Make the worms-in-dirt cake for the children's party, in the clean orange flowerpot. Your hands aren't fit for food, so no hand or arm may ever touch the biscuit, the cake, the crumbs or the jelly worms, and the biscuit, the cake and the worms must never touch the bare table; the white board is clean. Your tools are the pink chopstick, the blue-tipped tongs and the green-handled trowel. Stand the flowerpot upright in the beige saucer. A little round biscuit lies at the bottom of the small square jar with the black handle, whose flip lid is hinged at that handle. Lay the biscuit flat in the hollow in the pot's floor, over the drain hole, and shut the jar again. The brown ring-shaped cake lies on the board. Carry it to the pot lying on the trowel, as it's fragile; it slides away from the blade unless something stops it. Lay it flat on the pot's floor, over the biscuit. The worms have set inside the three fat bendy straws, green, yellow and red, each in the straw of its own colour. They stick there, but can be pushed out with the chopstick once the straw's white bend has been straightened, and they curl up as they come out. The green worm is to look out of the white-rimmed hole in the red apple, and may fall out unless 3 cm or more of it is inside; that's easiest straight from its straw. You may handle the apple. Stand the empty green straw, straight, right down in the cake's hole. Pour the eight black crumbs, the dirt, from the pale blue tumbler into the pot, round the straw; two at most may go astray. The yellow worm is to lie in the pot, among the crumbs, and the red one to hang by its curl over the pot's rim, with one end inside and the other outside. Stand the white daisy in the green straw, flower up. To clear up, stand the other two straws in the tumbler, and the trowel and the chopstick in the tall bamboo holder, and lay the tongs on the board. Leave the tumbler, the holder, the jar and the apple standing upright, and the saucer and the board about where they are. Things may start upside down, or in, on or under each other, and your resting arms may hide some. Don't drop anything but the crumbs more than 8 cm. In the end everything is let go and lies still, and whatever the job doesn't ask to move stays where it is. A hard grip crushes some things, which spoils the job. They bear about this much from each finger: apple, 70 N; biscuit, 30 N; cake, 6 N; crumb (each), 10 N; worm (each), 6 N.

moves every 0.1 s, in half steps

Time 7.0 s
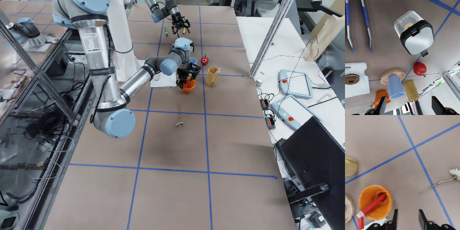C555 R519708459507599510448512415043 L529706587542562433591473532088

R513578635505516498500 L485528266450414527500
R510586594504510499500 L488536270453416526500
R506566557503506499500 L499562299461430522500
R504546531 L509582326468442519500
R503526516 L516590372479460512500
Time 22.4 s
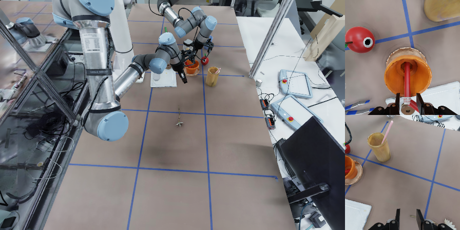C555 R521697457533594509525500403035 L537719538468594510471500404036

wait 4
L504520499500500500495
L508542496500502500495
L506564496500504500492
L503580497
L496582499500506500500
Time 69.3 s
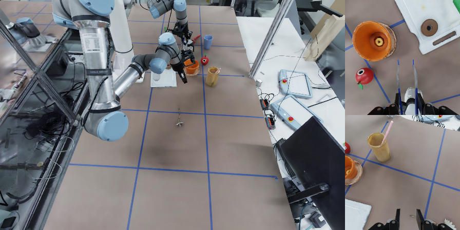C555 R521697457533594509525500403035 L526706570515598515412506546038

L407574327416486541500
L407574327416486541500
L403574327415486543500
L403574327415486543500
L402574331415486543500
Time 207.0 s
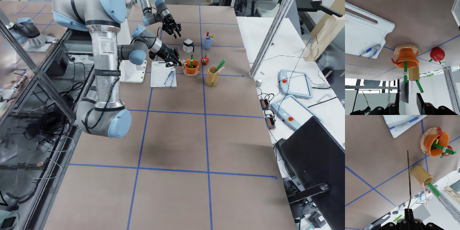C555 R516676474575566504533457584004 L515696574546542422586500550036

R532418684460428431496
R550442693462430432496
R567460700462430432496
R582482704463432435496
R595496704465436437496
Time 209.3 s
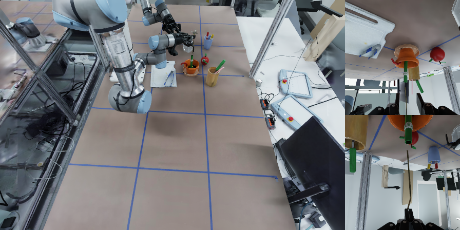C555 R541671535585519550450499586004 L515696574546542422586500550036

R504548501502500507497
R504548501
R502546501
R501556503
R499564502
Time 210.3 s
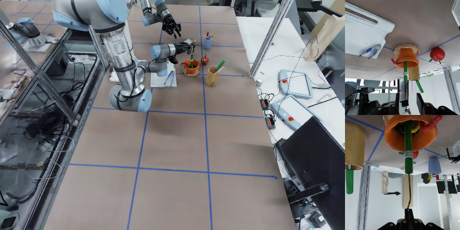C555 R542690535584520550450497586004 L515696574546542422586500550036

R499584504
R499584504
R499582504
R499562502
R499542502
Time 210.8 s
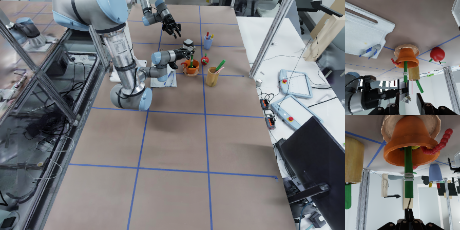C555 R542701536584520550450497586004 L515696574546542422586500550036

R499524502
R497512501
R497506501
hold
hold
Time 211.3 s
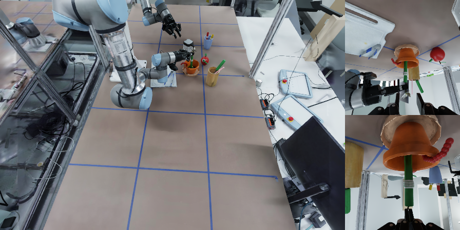C555 R542705536584520550450497586004 L515696574546542422586500550036

hold
R500496500
R500496500
hold
hold
hold
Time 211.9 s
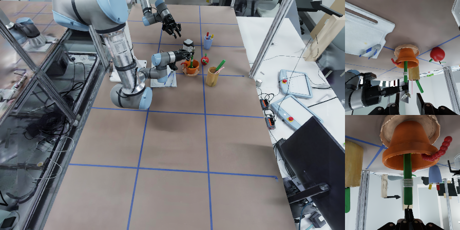C555 R542704536584520550450497586004 L515696574546542422586500550036

hold
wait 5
R500500500500500500540
R500500500500500500540
R500500500500500500540
R500500500500500500540
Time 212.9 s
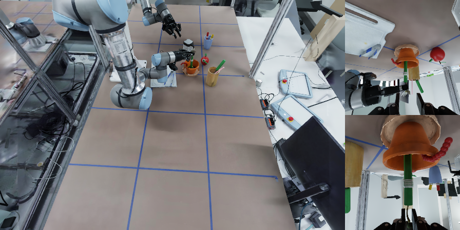C555 R542704536584521550450497586024 L515696574546542422586500550036

R500500500500500500540
R500498500500500500540
R500498500500500500536
R500498500500500500536
R500500500500500500526
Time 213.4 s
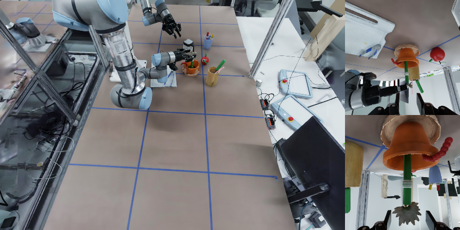C555 R542704536584521550450497586073 L515696574546542422586500550036

R500500500500500500512
hold
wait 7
R484494490
R469488481
R442478465
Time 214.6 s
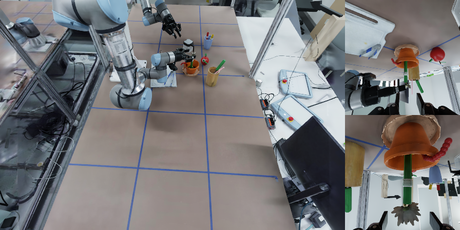C555 R540704535584521550450497586080 L515696574546542422586500550036

R420472456
R406466447
R397464442
R402464445
R411468451
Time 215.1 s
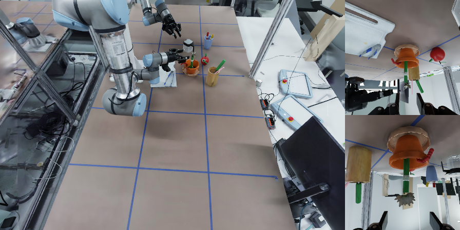C555 R527699527584521550450497586080 L515696574546542422586500550036

R436476463
R457484477
R477490488
R487494495
R492496497
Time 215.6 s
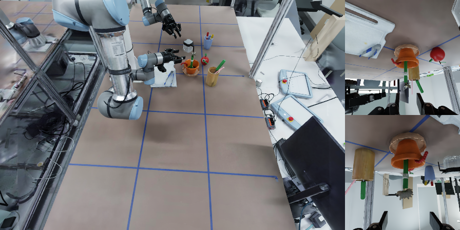C555 R521697523584521550450497586080 L515696574546542422586500550036

R496498501
hold
hold
hold
hold
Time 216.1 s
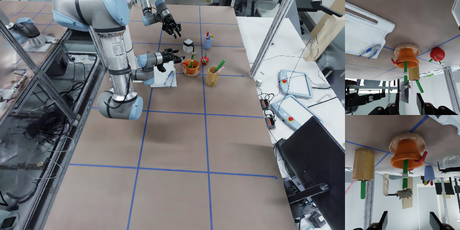C555 R521696523584521550450497586080 L515696574546542422586500550036

hold
hold
hold
hold
hold
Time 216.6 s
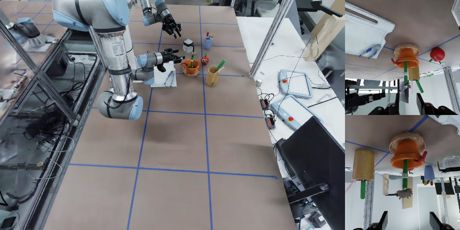C555 R521696524584520550450497586080 L515696574546542422586500550036

hold
hold
hold
hold
hold
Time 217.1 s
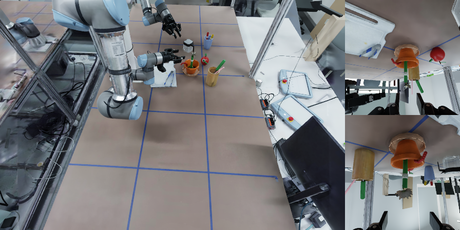C555 R521696524584521550450497586080 L515696574546542422586500550036

done
